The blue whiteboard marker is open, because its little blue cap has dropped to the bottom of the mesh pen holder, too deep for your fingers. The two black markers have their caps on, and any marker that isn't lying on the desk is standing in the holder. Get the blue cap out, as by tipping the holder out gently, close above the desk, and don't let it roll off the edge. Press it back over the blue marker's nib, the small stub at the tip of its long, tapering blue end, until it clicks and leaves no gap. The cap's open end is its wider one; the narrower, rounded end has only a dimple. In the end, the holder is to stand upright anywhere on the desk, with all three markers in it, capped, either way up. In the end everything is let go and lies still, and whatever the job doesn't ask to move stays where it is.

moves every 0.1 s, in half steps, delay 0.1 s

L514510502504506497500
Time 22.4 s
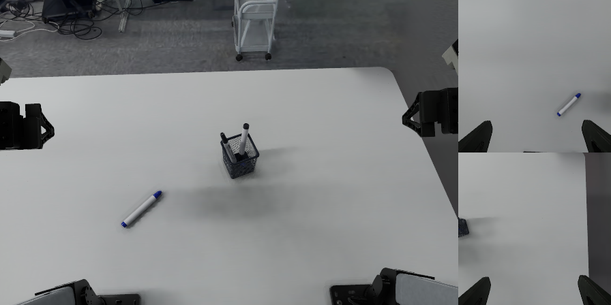C561 R589601320495588548600502508092 L409602316497588548600499508092

L530518504509514493500
L542522503513520492500
L554516501516526488500
L570520505522534485500
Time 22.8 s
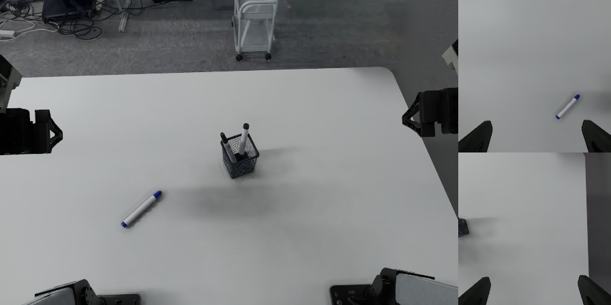C561 R589601320495588548600502508092 L411607317500587550600497505092

L582528508526538483500
L592534508527544481500
L594536506527544479500
L594534506527546479500
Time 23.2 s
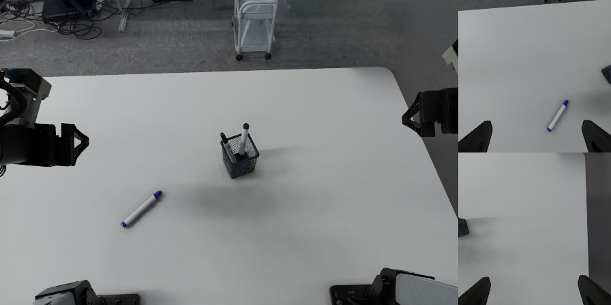C561 R589601320495588548600502508092 L421613320515579560599491488092

L596536502527546479500
L597534500527546479500
L595534498525546479500
L593534498525546477500
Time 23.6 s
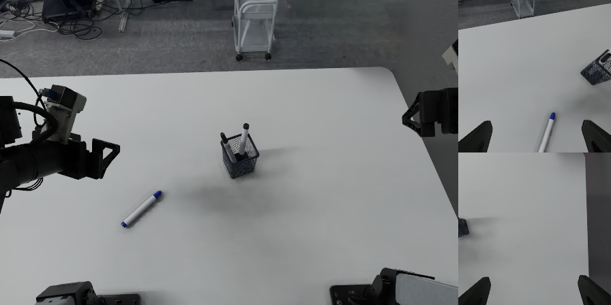C561 R589601320495588548600502508092 L434621323534567566593486466092

L593534498525546477500
L593538496523546479500
L592542493519546480500
L568530488512536485500
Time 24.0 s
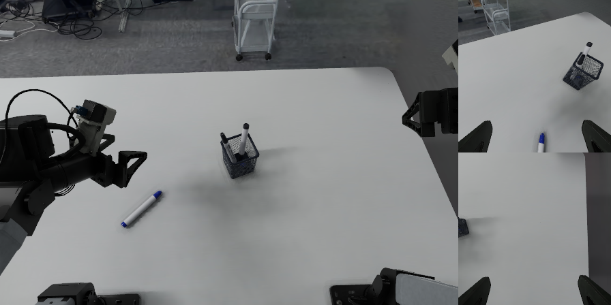C561 R589601320495588548600502508092 L447628326553552566583485446092

L566532488510534483500
L573528495516536482500
L584540492517542480500
L586550489515544480500
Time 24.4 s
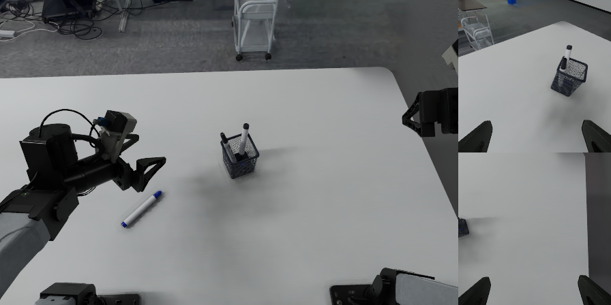C561 R589601320495588548600502508092 L457633328567540562572487431092

L584548486515544480500
L585548484513544479500
L585548484512544481500
L581550484510544483500
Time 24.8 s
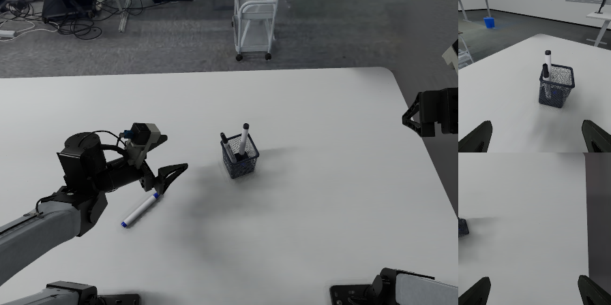C561 R589601320495588548600502508092 L470640330582524552555493417092

L559538481503534488500
L550528490499522492500
L546510502503514492500
L545508510505510495500
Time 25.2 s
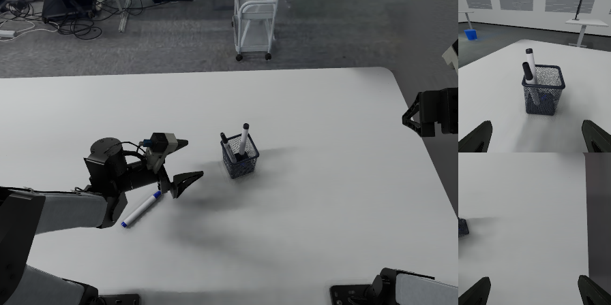C561 R589601320495588548600502508092 L480647330590517541542495410092

L540502519505506495500
L533492526507504495500
L529492526506502497500
L526490521506500497500
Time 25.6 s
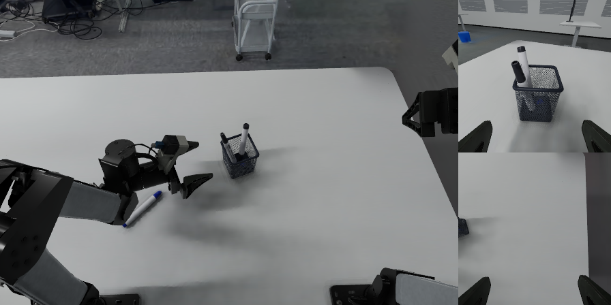C561 R589601320495588548600502508092 L485650330591516538539495408092

L524488521508500497500
L522490521506500497500
L516488518506500499500
L512486514
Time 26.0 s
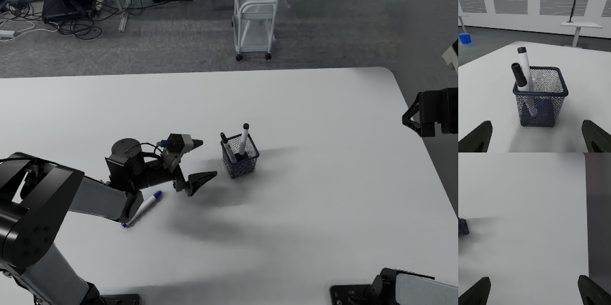C561 R589601320495588548600502508092 L487651332591515538539496408092

L509484507506502499500
L508484501506504499500
L508484501506504499500
L508484501506504499500
L508484501506504499500
L508484501506504499500
L508484501506504499500
L508484501506504499500
L508484501506504499500
L508484501506504499500
L506486501504504499500
L506486501504504499500
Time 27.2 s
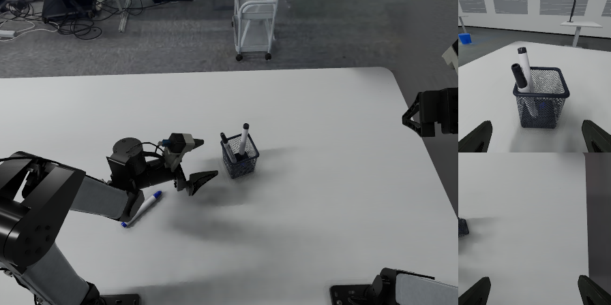C561 R589601320495588548600502508092 L488651333591515538539496408092

L506486501504502497500
L504486500506502497500
L504486500
L504492500
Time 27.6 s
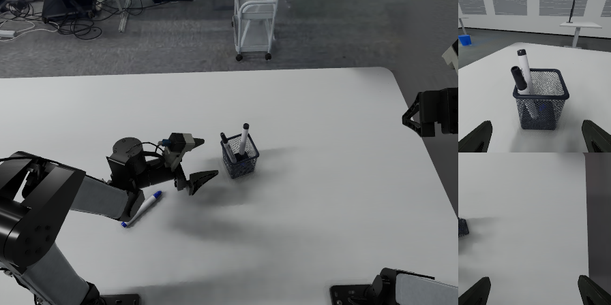C561 R589601320495588548600502508092 L488651333591514538539497408092

L504492499
L504492499
L504492499
L504492500
L502492500
L502492500
L502492500
L504492500
L502492500
L502494500
L502494500
L521504507500504498500
L540514515500506498500
L550524518498506498500
L546534518
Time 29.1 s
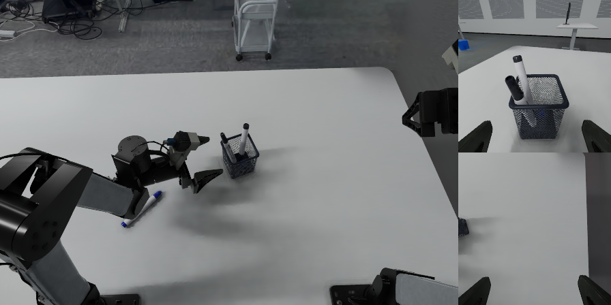C561 R589601320495588548600502508092 L492650334593512535535499406092

L540532521
L539530525496496501500
L537530527496494501500
L535528525496494500500
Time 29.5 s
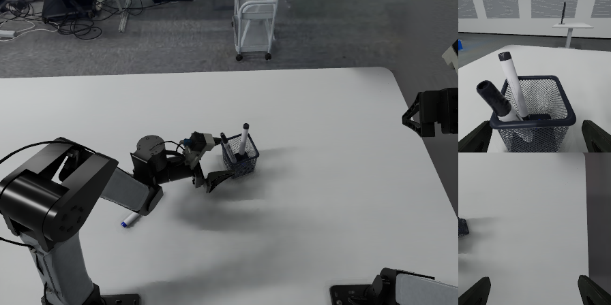C561 R589601320495588548600502508092 L500654335594512532532499405092

L524526519496494500500
L520522519496494500500
L516520518496494500500
L518518516496494500500
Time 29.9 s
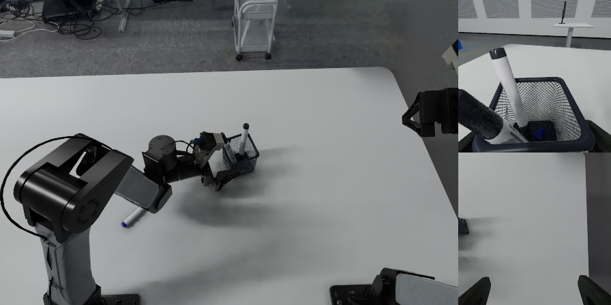C561 R589601320495588548600502508092 L504657337594512532532499405092

L516520514496494501500
L514518514496494501500
L505518509496494501500
L496520503496494501500
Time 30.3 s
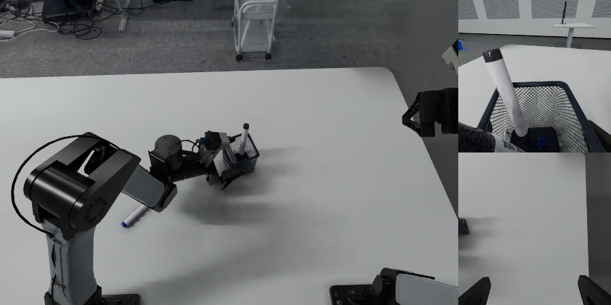C561 R589601320495588548600502508092 L507657338594512532532499405092

L494520501496496501492
L494522501494496503492
L494524501494496503484
L494522501494496503484
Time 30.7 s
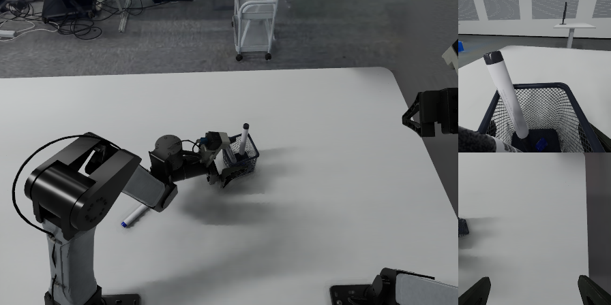C561 R589601320495588548600502508092 L507657338594511533533500406082

L494522501494496503484
L494522501494496503484
L494522501494496503492
L494522501494496503492
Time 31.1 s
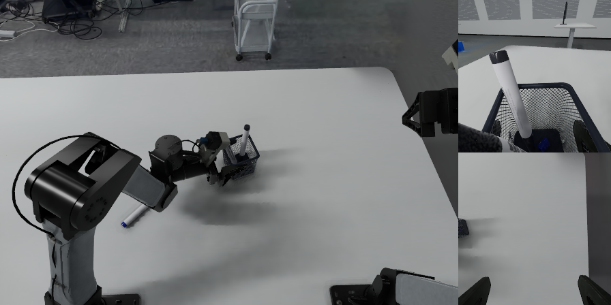C561 R589601320495588548600502508092 L507657338594511533533500406075

L494522499494496503492
L494522499494496503490
L494522499494496503490
L494520499494496503490
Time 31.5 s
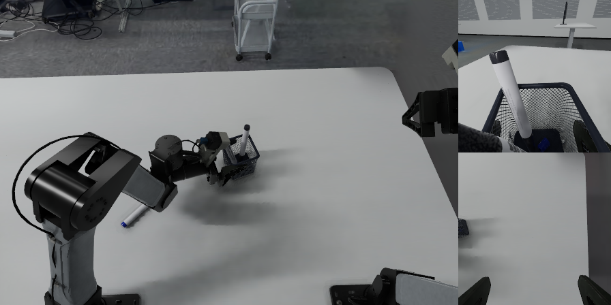C561 R589601320495588548600502508092 L507657338594511533533500406075

L494522499494496503490
L494522499494496503490
L494522499494496503490
L494522499494496503490
L494522499494496503490
L494520499494498503490
L494520499494498503490
L494520499494498503490
L494520499494498503490
L495492491493502505490
L496464483491504509490
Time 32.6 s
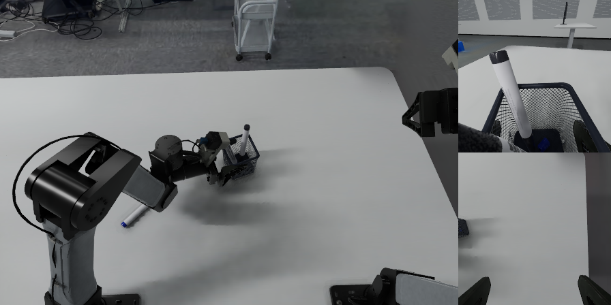C561 R589601320495588548600502508092 L507657339594511533533500406075

L496440481494514519490
L498424482501522524490
L505420478509532525490
L507420477515538524490
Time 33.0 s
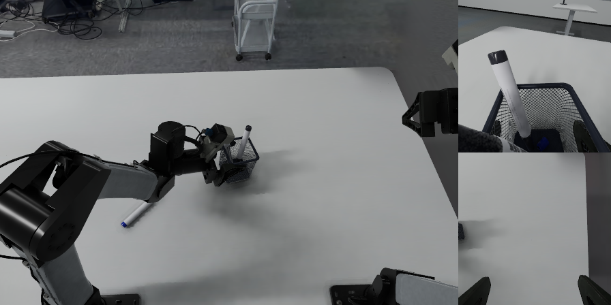C561 R589601320495588548600502508092 L506656336591531526530490405075

L508424481522536517490
L512426487529532510490
L515426492529528508490
L517424492527526507490
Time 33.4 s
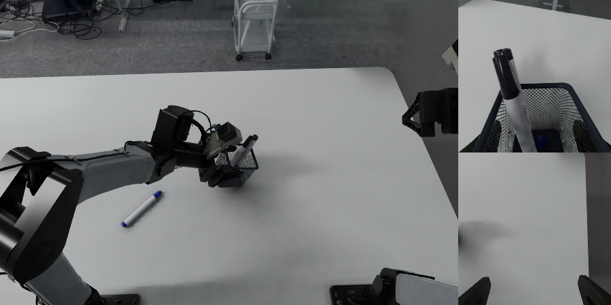C561 R589601320495588548600502508092 L506655331587549511519489402075

L517430496525524507490
L519436496525526507490
L521442497524526505490
L522448501524526505490
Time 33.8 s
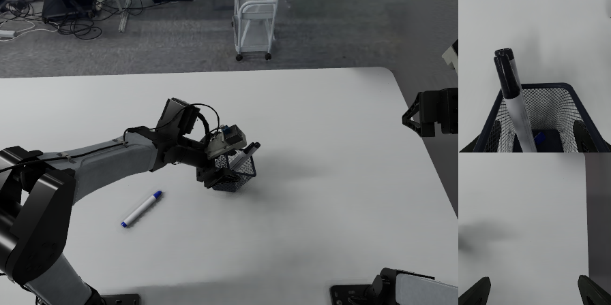C561 R589601320495588548600502508092 L505656328580560502511488401075

L525448497523532511490
L523448491522538517490
L526450489526542519490
L525452491530544518490
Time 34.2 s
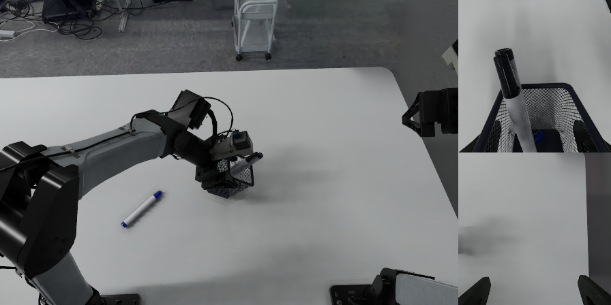C561 R589601320495588548600502508092 L504656323569572489499486401075

L525452495534544518490
L525454495534544518490
L525458497534544518490
L523462495532544520490
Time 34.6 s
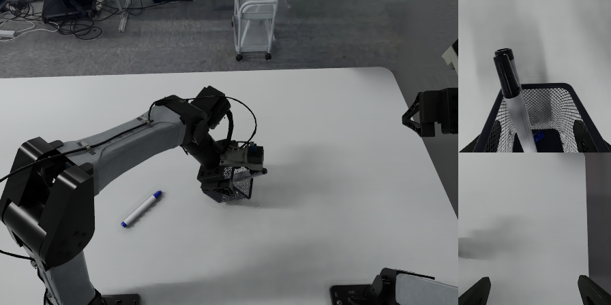C561 R589601320495588548600502508092 L505657318549585480481488403075

L521468495532542520490
L523470495532542520490
L521474495532540520490
L521478495534540518490
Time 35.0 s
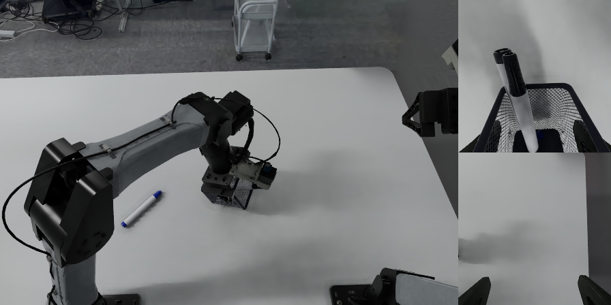C561 R589601320495588548600502508092 L505658314530593478465490407075

L519484494534538518490
L517486494534538520490
L517488494534536520490
L519486496536536521490
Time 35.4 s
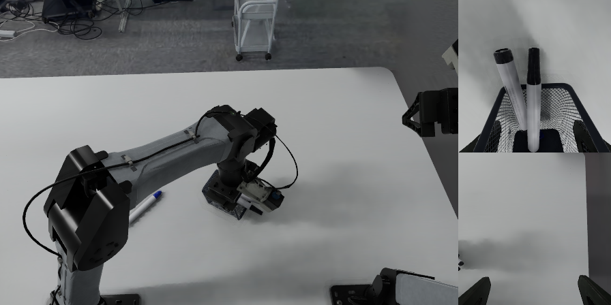C561 R589601320495588548600502508092 L506662308506599487446492416075

L520484499535528523490
L522484501537520523490
L525482507539512523490
L527476511540506521490
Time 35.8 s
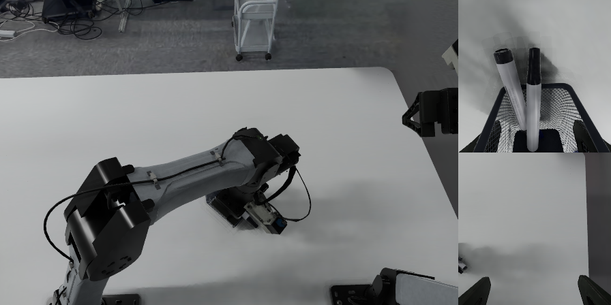C561 R589601320495588548600502508092 L506665304486599501435491425075

L528472516542502519490
L528470518544500518490
L524472517544498518490
L522474517544498520490
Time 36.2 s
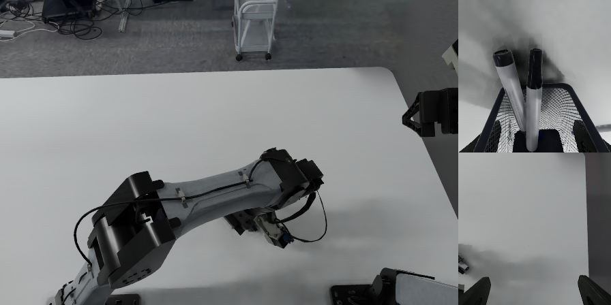C561 R589601320495588548600502508092 L507666303469593518433492427075

L518474518542498519490
L516476520542498519490
L493470537535498512490
L471464553530498504490
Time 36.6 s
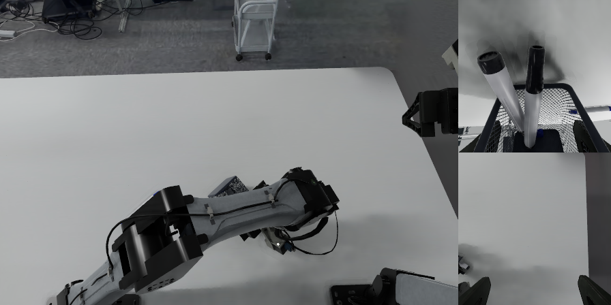C561 R589601320495588548600502508092 L507665304454582534432493427075

L472464547520500499490
L457466555515498496490
L454466559509498491490
L462464548505498491490
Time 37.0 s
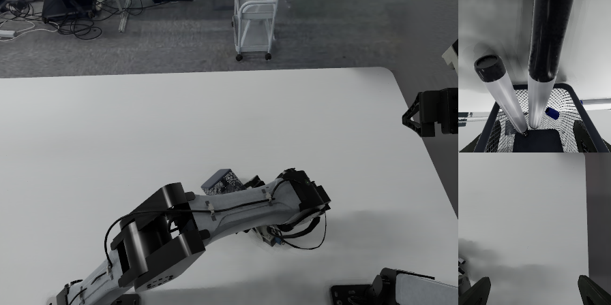C561 R589601320495588548600502508092 L501665310450575542433496426075

L466464542503500494490
L475464537505502493490
L475464535505502493490
L476462533507502493490
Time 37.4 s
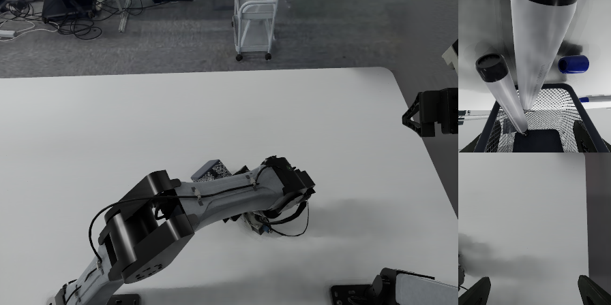C561 R589601320495588548600502508092 L495665316448574542433496425075

L482462530507502493490
L493464527514502500490
L500462528521502507490
L502458529529502512490
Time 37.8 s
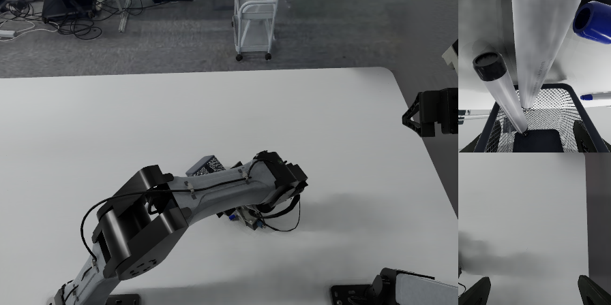C561 R589601320495588548600502508092 L492664318447573543433495426075

L506460529532502514490
L509468525527500507490
L511476522522500501490
L510478519517500494490
